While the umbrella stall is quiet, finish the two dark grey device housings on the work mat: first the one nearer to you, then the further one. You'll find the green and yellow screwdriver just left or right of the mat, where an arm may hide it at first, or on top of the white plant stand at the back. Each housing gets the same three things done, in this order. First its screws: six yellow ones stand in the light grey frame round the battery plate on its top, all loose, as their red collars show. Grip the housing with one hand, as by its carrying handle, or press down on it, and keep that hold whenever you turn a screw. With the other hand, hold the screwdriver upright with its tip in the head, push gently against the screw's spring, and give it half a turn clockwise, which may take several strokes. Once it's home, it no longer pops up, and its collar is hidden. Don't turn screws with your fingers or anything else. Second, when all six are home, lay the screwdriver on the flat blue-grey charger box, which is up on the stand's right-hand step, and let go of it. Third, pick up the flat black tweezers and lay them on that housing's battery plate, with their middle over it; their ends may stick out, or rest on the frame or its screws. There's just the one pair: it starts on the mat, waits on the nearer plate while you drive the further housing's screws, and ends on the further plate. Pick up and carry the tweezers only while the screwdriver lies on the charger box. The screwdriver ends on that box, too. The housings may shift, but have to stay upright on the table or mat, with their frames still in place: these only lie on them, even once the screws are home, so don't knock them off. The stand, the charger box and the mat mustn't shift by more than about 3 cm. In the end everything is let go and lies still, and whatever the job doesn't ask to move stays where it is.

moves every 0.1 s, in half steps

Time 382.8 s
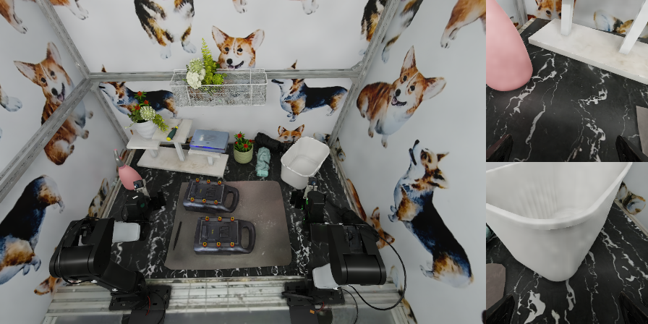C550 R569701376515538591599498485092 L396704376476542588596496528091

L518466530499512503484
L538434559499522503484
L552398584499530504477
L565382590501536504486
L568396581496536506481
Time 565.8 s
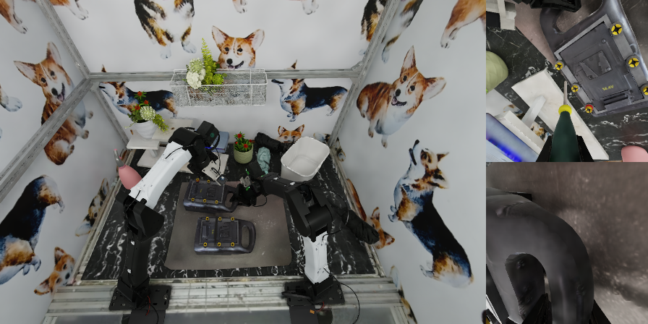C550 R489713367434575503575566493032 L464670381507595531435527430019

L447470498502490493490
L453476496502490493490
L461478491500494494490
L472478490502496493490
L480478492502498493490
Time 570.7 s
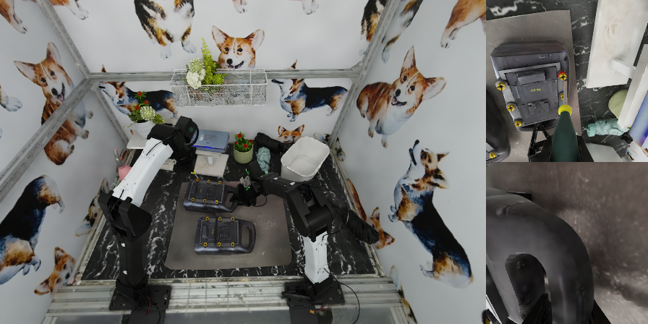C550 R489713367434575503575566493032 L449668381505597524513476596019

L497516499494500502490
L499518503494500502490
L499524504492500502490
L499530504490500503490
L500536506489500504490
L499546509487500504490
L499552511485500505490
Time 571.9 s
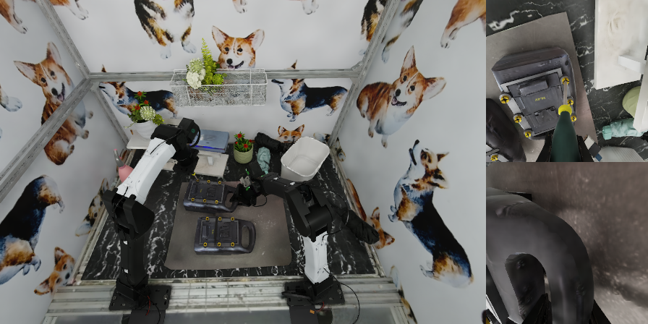C550 R489713367434575503575566493032 L449671382502598520535480591019

L499568511483646537490
L499568511483654539490
L499568511484660541490
L499568511486662540490
L499568511486664540490
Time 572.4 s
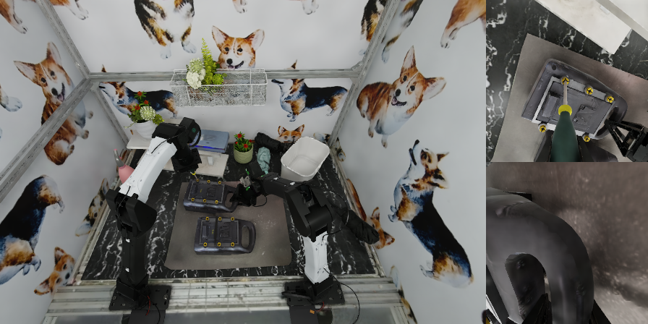C550 R489713367434575503575566493032 L448671381499598520596495526019

L502568512486664542490
L502568512486666542490
L502568512486666542490
L501568515486666542490
L502568514486666542490
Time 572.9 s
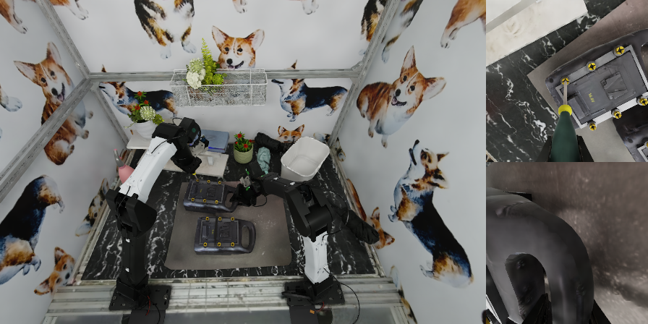C550 R489713367434575503575566493032 L447671382498597523575516435019

L502568514487666544490
L502568512487666544490
L504568511487666544490
L504570511486666542490
L504570511486666542490
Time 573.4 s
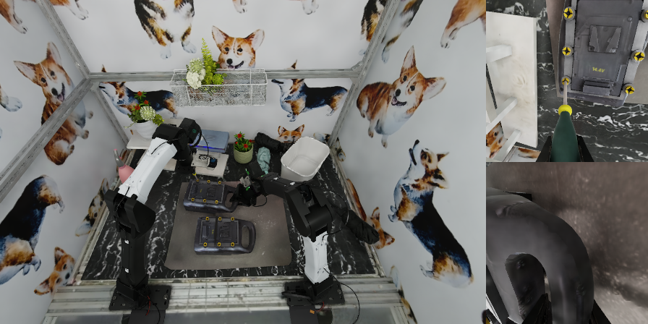C550 R489713367434575503575566493032 L448671382500597526483526405019

L504526501497620530490
L507480489507576517490
L508466487511542507490
L507452483513524500490
L508462487510514497490
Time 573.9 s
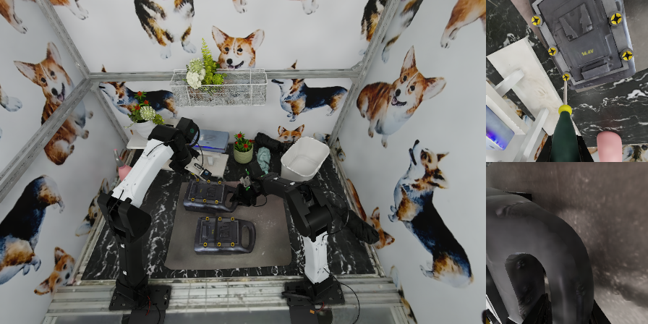C550 R489713367434575503575566493032 L447667381502595531445527421019

L508476493506508498490
L510494497
L511502501
L509502501
L509502501
L507502502
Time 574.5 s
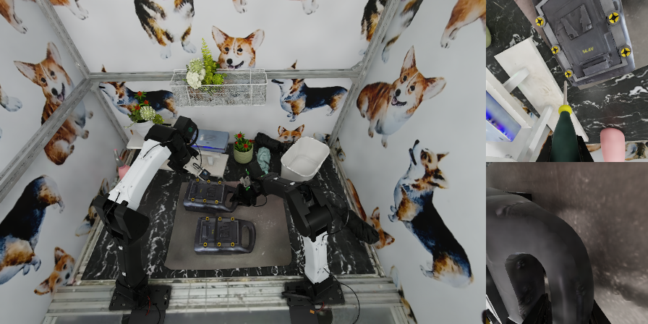C550 R489713367434575503575566493032 L448665380502594533443528423019

L507502502
L504502501
L504504501
L503506501
L502506499
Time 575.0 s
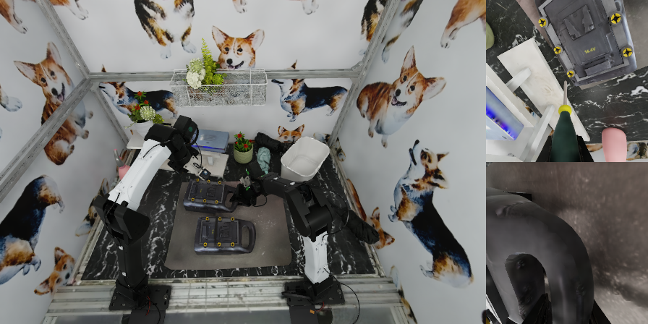C550 R489713367434575503575566493032 L448664380503594534443529424019

L502506499
L501506497
L499504498
L500504500
hold
R502502499501500497521 L500474500505488490490
R502500499501500497521 L500446500511476482490
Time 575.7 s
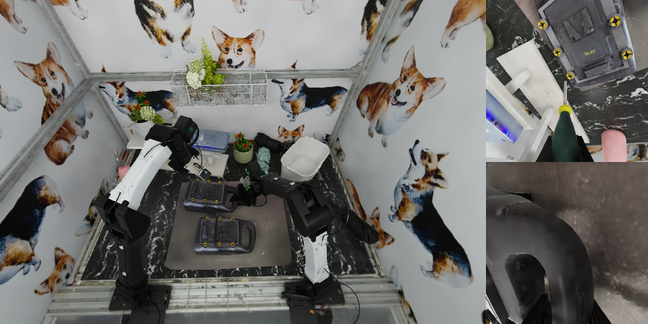C550 R489713367436576504576564493042 L449664380504594533444530423019

R502500499501500497519 L501430502516464472490
R495490497 L498428501519458467490
R513464494499496504500 L497442497517460467490
R534442493500496506500 L495442497519462469490
R551420490499496504500 L494442502521466468490
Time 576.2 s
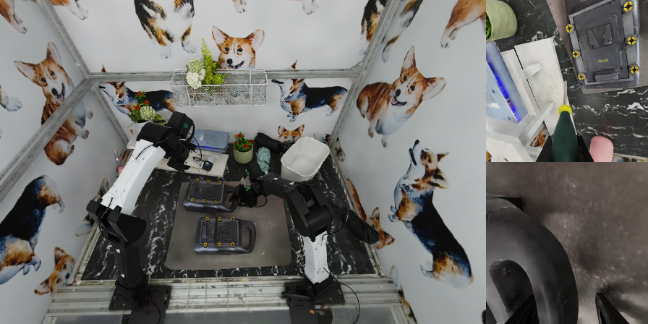C550 R491713367437578504577563494052 L450657380511591540464541416019

R548420491500498506500 L494452506519472475490
R554430472 L493456511519472473490
R553446449502496506500 L495458512519472473490
R552456426500494506500 L494456513520470470490
R533458445501492508500 L494448513524466463490
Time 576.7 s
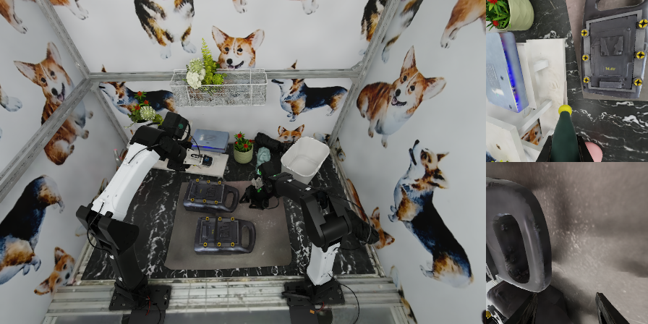C550 R503707360439579504579561491052 L450654380515587546482548414019

R512460473503494510500 L496444514526462458490
R498466492505494509500 L497446516527460453490
R495470491503494510500 L501446523528458451490
R495470491503494510500 L500450527530460448490
R495470491503494510500 L502452531529460446490
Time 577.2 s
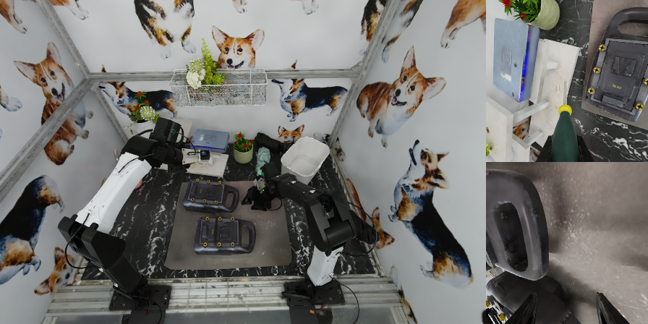C550 R504706359438579503578562493052 L450653379522580556511555417019

R494472494503496510500 L502452533530460444490
R497478497502498508500 L503448537530462442490
R497490499 L505450542530464442490
L507450546531464440490
L508452550531466440490
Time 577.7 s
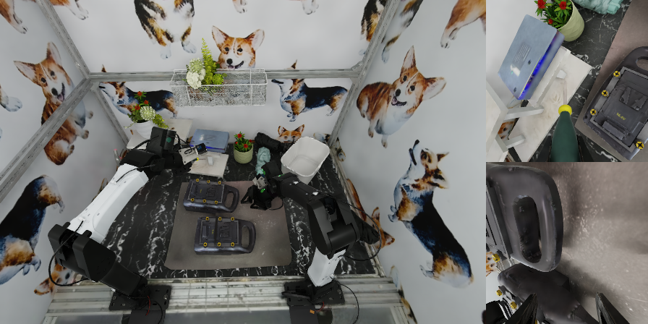C550 R503702358435576504576565495052 L451656383529569566542553426019

L508452552531468440490
L509446560532470437490
L508446565532472437490
L509444573532474435490
L513446580532474435490
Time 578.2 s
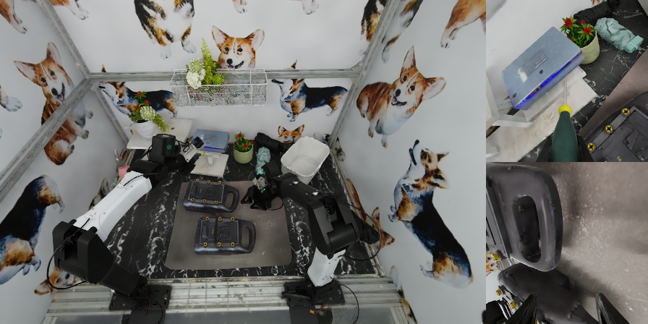C550 R503702358435576503576565495052 L453658391536554576568540439019

L518454593529476434490
L521470603525480435490
L511468579522484451490
L508462577523486453490
L508454575524488457490
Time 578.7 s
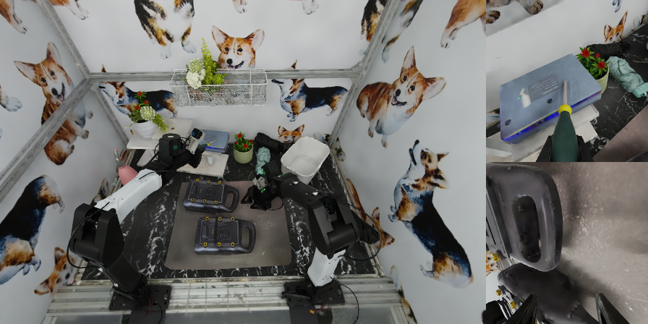C550 R503702358435576503576565495052 L458661405541539582583521448019

L507460582522490457490
L501456563521490466490
L498444553520492470490
L498442547519492475490
L500442551520494477490
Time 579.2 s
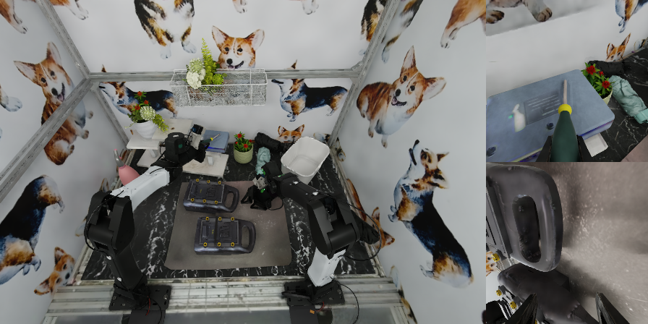C550 R503702358435576503576565495052 L461663415544532584587509451019

L496448546520494479490
L494450540519494481490
L490448535520494483490
L492444534520494483490
L492444534520494483490
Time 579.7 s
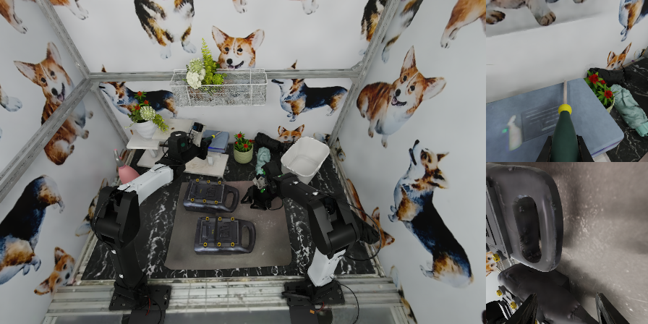C550 R503702358435576504576565495052 L462664420545529585588504452019

L492446534518494484490
L488448529518494486490
L487448523518494490490
L487446517518494490490
L487446517518494492490
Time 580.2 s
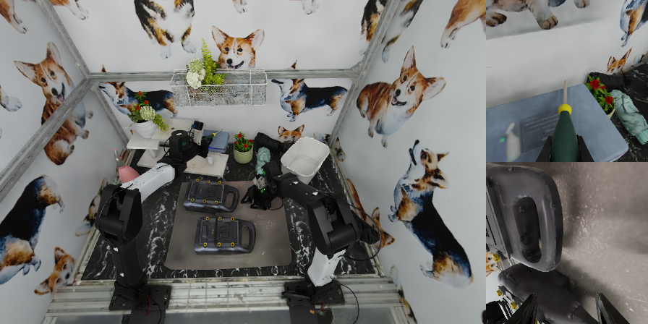C550 R503702358435576504576565494052 L463664422545527585588502453019

L486448515517494493490
L486450515517494493490
L486454515515496493490
L490466509511496496490
L495480504508498498490
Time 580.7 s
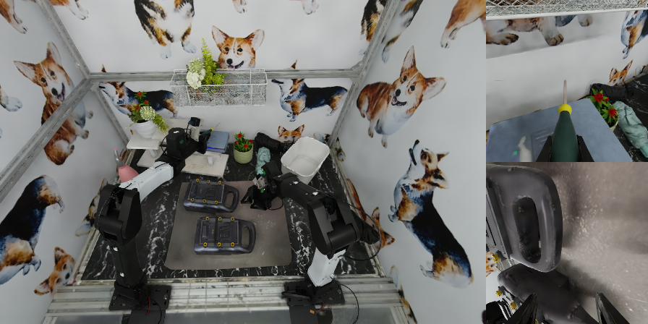C550 R503702358435576504576565494052 L461658424545520587589502454019

L500492500
hold
L501504497
L501504497
L501504497
L501504497
L499504498
L499504498
L499504498
L501504497
L501504497
L501504497
L499504498
L499504498
L499504498
L499504498
L499504498
hold
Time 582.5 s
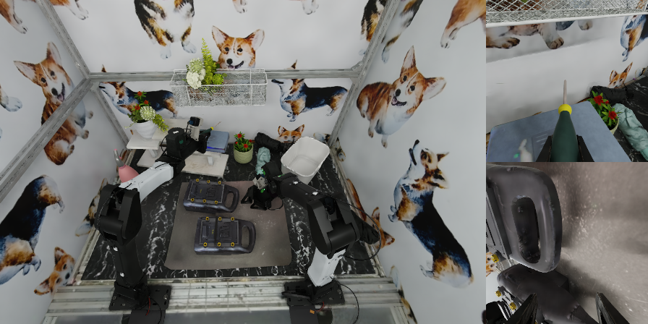C550 R503703358435576504576565494052 L461658424545519588589502454019

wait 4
L503502503
L504506507
L506510511498500501490
L504514513
L506518517
L507520521
L507522523496500501490
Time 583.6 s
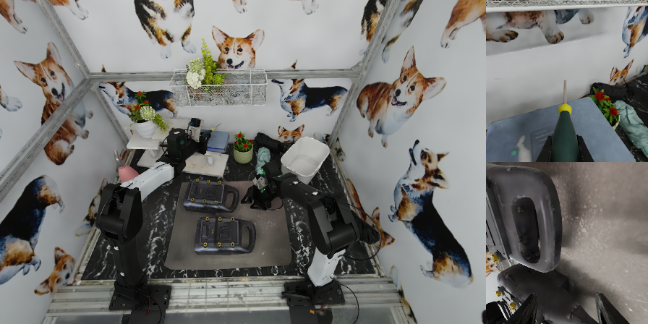C550 R503703358435576504576565494052 L462661425544521587589502454019

L506516525
L508512525
L507512523
L507518521498500501490
L506518519
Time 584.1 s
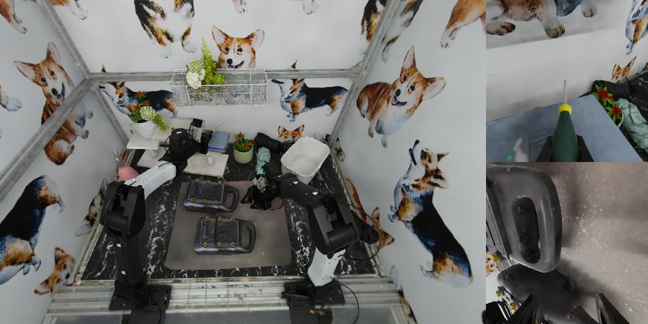C550 R503703358435576504576565494052 L462663427544523587589501454019

L506518517
L505518515498500501490
L507520515
L506522513496500501490
L504522513
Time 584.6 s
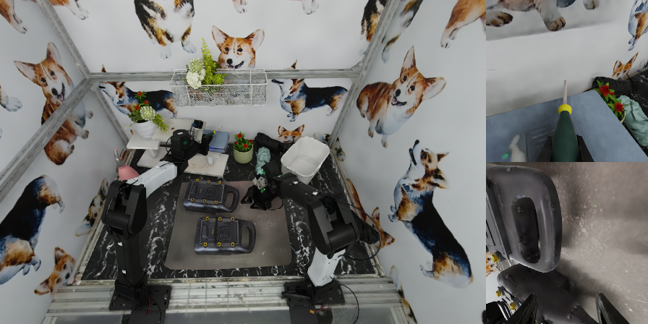C550 R503703358435576504576565494052 L462666427544524586589501454019

L504524511
L506524511496500501490
L506528511
L506530511496500501490
L506534511494500502490
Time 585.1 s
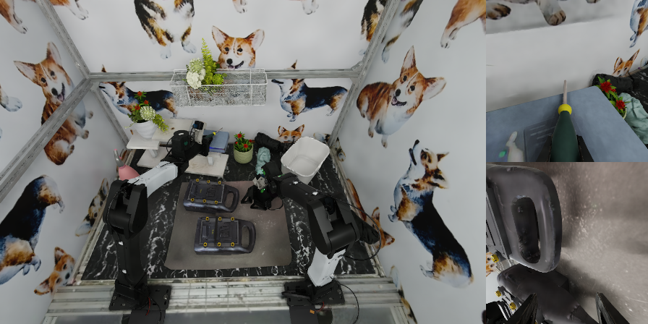C550 R503703358435576504576565494052 L462668428544526586589501454019

L505536509494500502490
L505540509494500502490
L505540509494500502490
L505540509494500502490
L505540509492500502527
L505540509492500502527
L504540507492500502522
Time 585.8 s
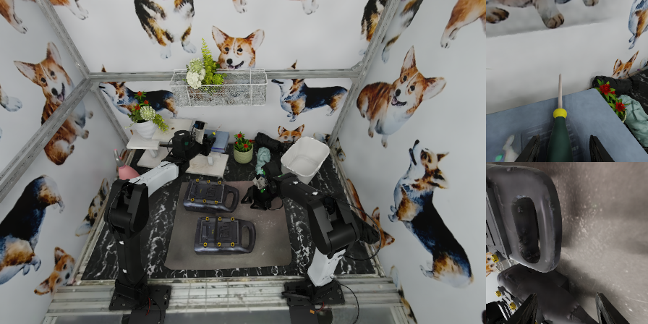C550 R503703358435576504576565494052 L463668428545524586589501454044

L497540505490498501500
L497542503488498502500
L500500500500500500500
L500500500
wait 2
L486492475
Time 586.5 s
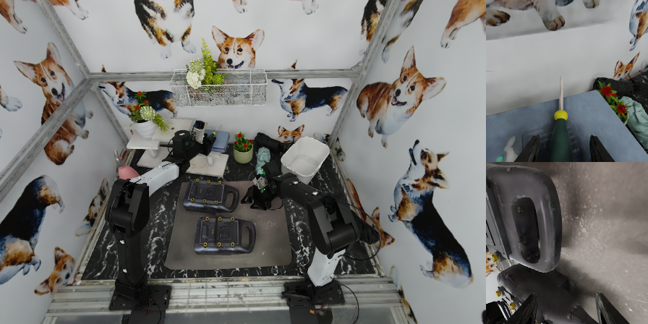C550 R503703358435576504576565494052 L463668429544523587589502454044

L471480450
L469478443
L468474428493500498500
L465464423494498496500
L469462430496500495500
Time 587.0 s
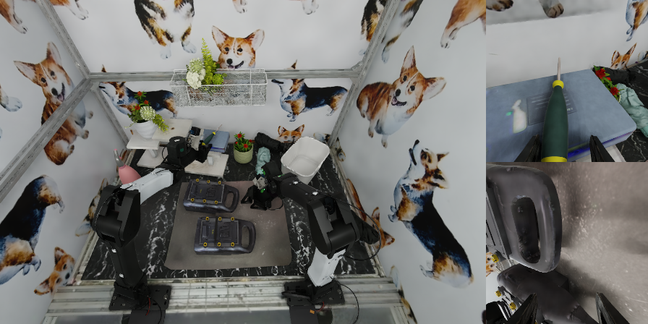C550 R503703358435576504576565494052 L459669418543528586589501455044

L487470433484498490500
L504476436473496488500
L516484427463494484496
L523482423461492483500
L530488417460490486495
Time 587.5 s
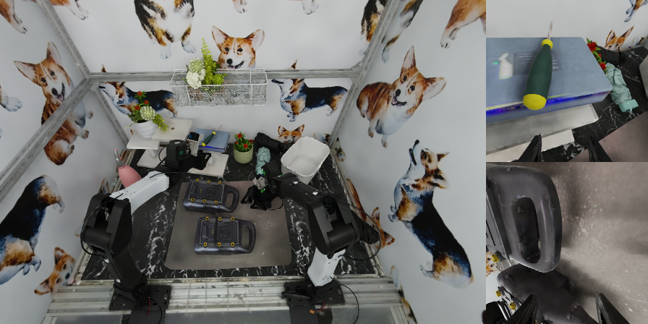C550 R503703358435576504576565494052 L460674406543546578590486459041

L527494414456488487500
L524492410457486491500
L519484408461484491500
L513468429474486492500
L511462429479486492495
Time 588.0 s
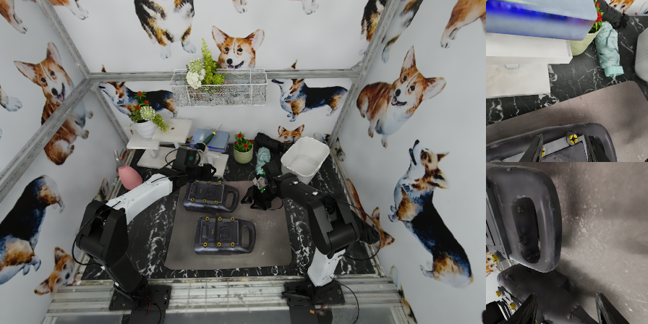C550 R503703358435576504576565494052 L466682390539568563592474471038

L512464427477488495495
L514464426480488496500
L516462419480490498500
L513462418481488500500
L512464414479488500500
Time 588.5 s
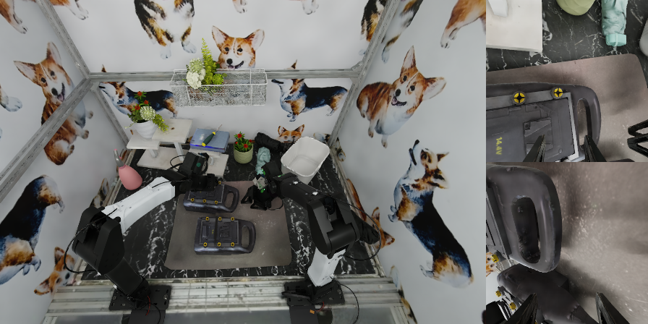C550 R503703358435576504576565494052 L470686374533581549594472481034

L509468411478488503494
L506470410478488505494
L503472411479486507500
L501476411480486511500
L501478411479486513500
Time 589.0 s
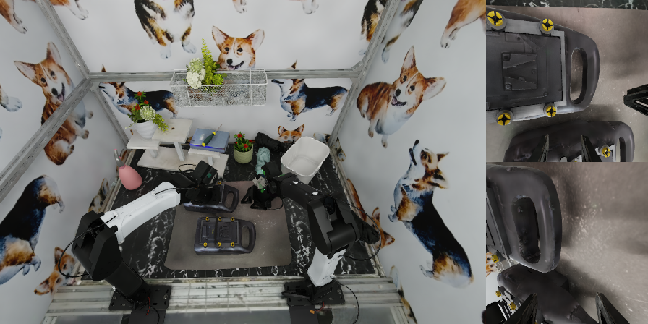C550 R503703358435576504576565494052 L473689356524591533597478490029

L497478419483486512500
L497482419482484516500
L494486424483484520500
L494486430485486519500
L491490452490488516500
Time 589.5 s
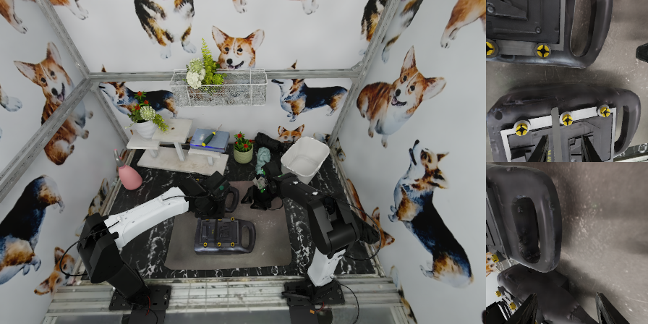C550 R503703358435576504576565494052 L475690341511597521599489497029

L485492461492488515500
L487488466496490514500
L492484469498492513500
L493482473499492511500
L491484478501492508500
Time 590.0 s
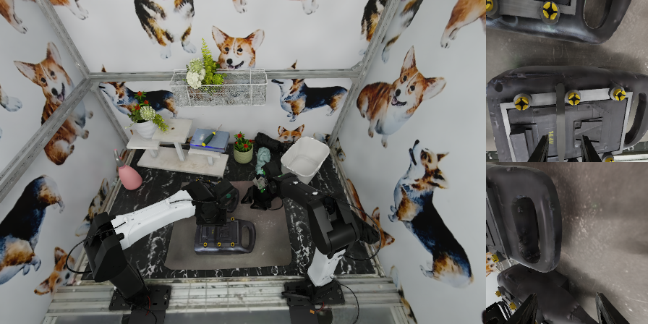C550 R503703358435576504576565494052 L474692335502599516600498500029

L490484482501494508500
L490482482501494508500
L492484482501496508500
L493482483502496506500
L493480490503496503500
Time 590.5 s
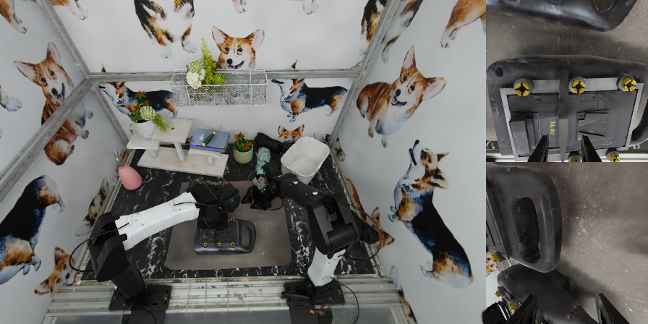C550 R503703358435576504576565494052 L474693331496599513600503502029

L494480496
L494480500
L496480499
L496478501
L496478501
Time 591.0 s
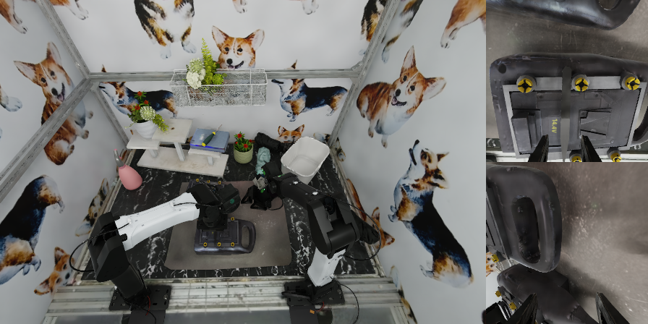C550 R503703358435576504576565494052 L474692331495599513600504503029

L498480501
L497484499
L497488499
L497490499
L500490500
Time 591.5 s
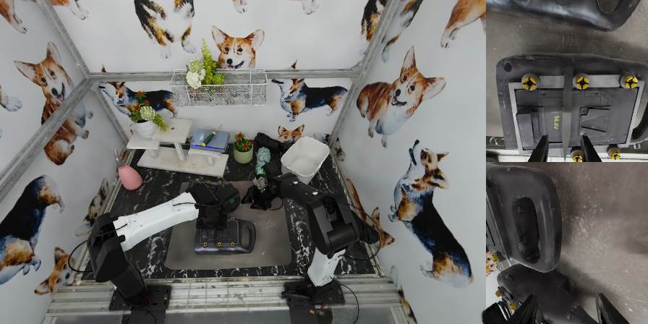C550 R503703358435576504576565494052 L473691331495599515600505504029

L500492500
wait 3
L502506499499502503500
L501512497499502504500
L503516497498502507500
L503522495496502508500
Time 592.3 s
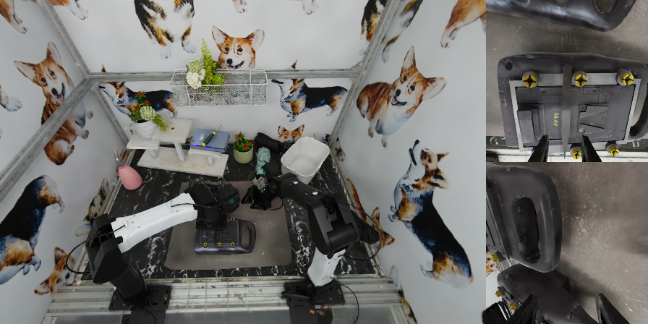C550 R503703358435576504576565494052 L474690330495599516600504503029

L501528496497502509500
L501532496495502510500
L499536496494502513495
L499540496494502513495
L497540497494502513500
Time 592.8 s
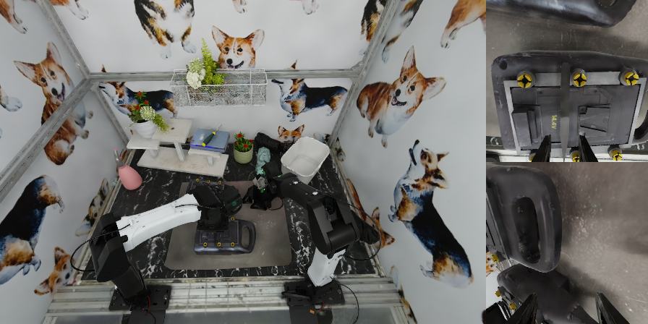C550 R503703358435576504576565494052 L474692330492599515600507501024

L497538497494502513500
L497540497494502513500
L495540497494500513500
L495542497492500513500
L495542497492500513500
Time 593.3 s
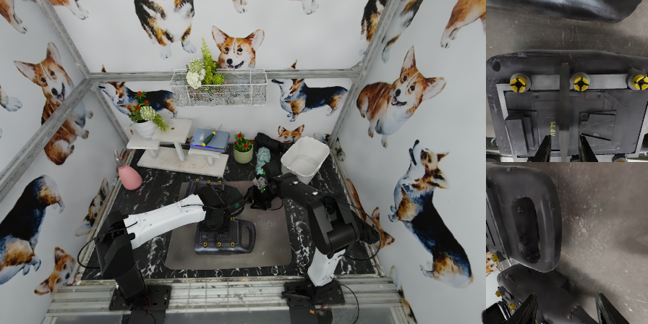C550 R503703358435576504576565494052 L474696329489599513599511501024

L495542497491500511500
L495540497493500511500
L495538497493500511500
L495540497493500511500
L495536497493500511500
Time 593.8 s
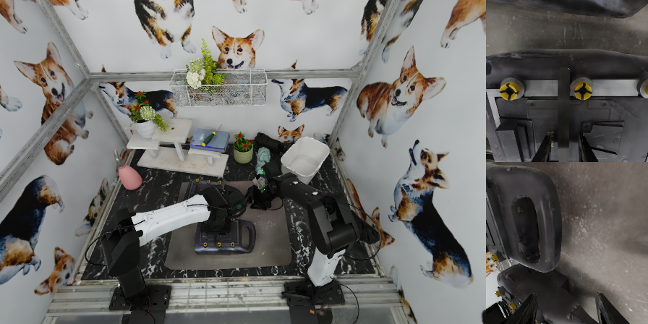C550 R503703358435576504576565494052 L474699329485598511599515501024

L495530497494500508500
L500500500500500500500
hold
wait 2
L500502500500500500476
L500502500500500500476
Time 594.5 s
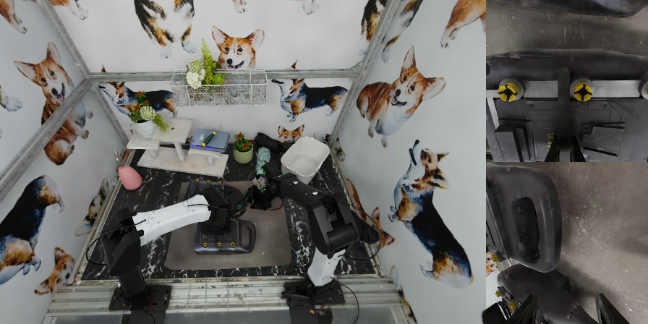C550 R503703358435576504576565494052 L474699329485598511599515501009

L500502500500500500491
L500502500500500500492
L500502500500500500492
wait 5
L497464516
L492428534499498498492
L484428560
L467456574498498501492
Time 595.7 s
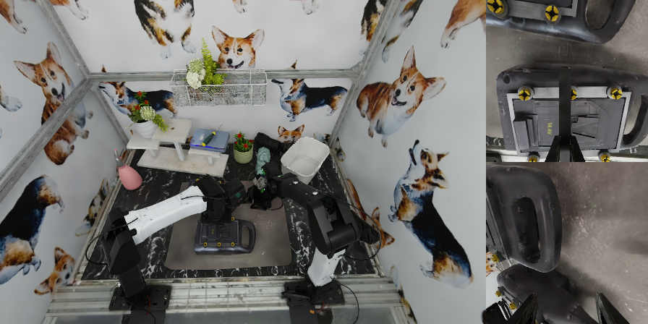C550 R503703358435576504576565494052 L475688337491598515600508503009

L450494573492498509492
L462514546489502510492
L468512550492506507492
L468506559495508504492
L463500575496508501492
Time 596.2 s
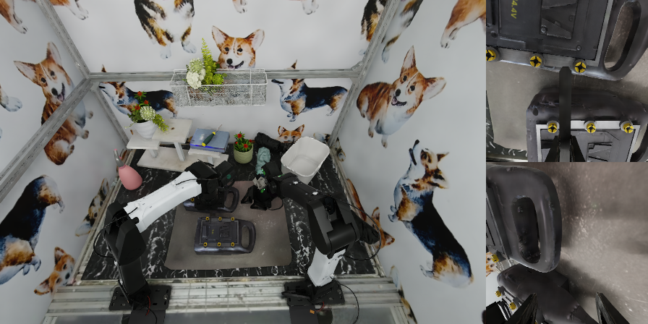C550 R503703358435576504576565494052 L468686349489598514599510506009

L471504560496508501492
L472510557497512503492
L473514559497516503492
L471514572498516501492
L472516564498514501492
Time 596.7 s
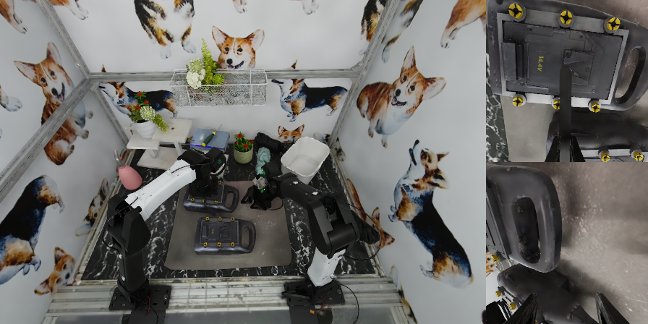C550 R503703358435576504576565494052 L461686362489598516599510502009

L477518554498514501492
L487518544498516501492
L489518545499514498492
L489518544499512498492
L490518539499510498492
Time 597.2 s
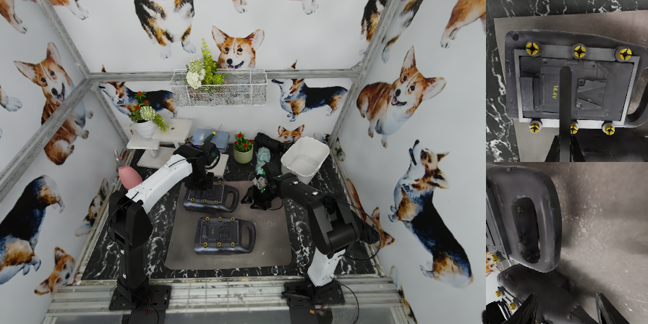C550 R503703358435576504576565494052 L457686369490598518599511497009

L494518533497508499492
L497518530497508499492
L497518528497506499492
L496518527497506499492
L494516527499506498492
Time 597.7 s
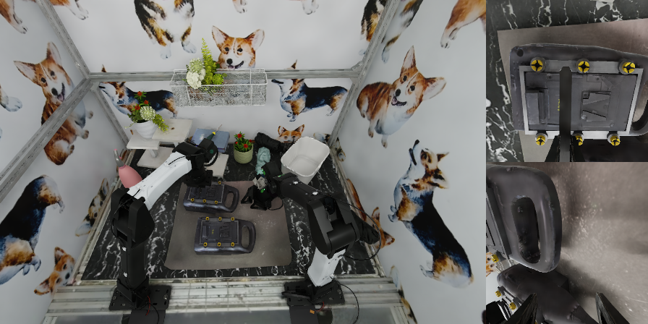C550 R503703358435576504576565494052 L456687373490598519599512494009

L497516522499506496492
L499516517
L502516514
L503516510
L503516510
